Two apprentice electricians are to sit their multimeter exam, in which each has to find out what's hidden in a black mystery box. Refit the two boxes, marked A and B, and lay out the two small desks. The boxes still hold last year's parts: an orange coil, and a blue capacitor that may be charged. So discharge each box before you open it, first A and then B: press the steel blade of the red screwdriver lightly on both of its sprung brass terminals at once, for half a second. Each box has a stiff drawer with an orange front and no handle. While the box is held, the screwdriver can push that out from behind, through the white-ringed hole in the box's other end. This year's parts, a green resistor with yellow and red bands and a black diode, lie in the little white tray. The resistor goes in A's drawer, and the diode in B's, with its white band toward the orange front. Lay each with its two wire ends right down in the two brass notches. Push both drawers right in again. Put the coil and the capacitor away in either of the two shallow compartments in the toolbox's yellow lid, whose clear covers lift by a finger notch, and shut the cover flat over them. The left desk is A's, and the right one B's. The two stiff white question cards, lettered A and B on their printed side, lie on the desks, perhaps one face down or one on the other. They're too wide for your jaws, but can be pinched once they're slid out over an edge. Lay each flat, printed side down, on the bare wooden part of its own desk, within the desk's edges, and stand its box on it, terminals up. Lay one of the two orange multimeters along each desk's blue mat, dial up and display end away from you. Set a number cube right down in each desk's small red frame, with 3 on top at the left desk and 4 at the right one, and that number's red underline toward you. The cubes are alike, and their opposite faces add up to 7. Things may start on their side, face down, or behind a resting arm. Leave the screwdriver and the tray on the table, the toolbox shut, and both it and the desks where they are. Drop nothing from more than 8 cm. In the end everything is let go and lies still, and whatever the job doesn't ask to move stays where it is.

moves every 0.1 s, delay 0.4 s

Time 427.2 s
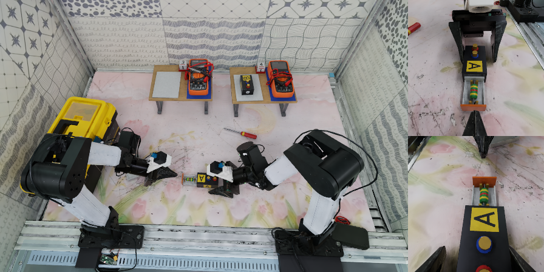C558 R504714333415553499500501600066 L474703337590543494494498400000

R499499504
R499499502501501500460
R500500500500500500460
R500500500500500500460
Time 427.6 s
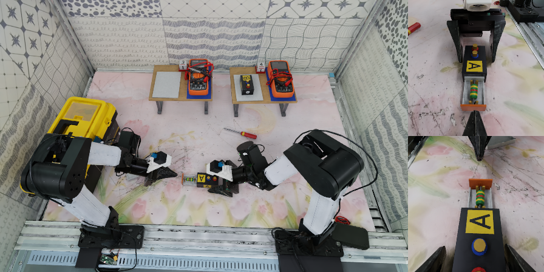C558 R503714334415552502502499600066 L474704337590543494494498400000

R500500500499500500460
R500500500499500500460
R500500500499500500460
hold
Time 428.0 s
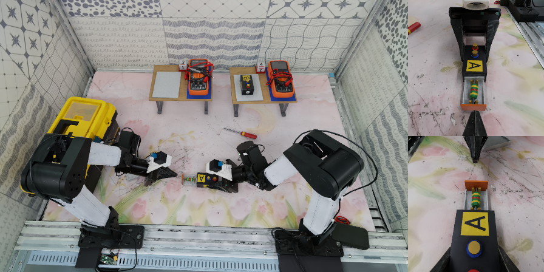C558 R503714335415552504503498600044 L474704337590543494495498400000

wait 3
L499507501
L498515502
L498522503501501500500
L498523505503502500500
L503517506505503500500
